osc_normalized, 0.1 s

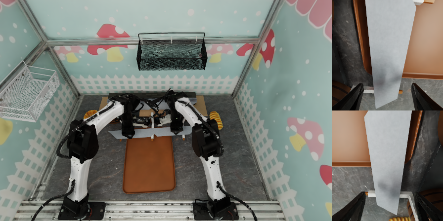R 416 -130 82, 3 0 -100, 100 9 3, 77. L 393 129 73, 1 3 -100, -99 -11 -1, 78. Camera -119 -75 894, 63 0 -78, 0 -100 0

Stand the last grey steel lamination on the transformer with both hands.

[-0.001, 0.001, -0.016, 0.000, 0.000, 0.000, -0.68, 0.000, 0.001, -0.015, 0.000, 0.000, 0.000, -0.67]
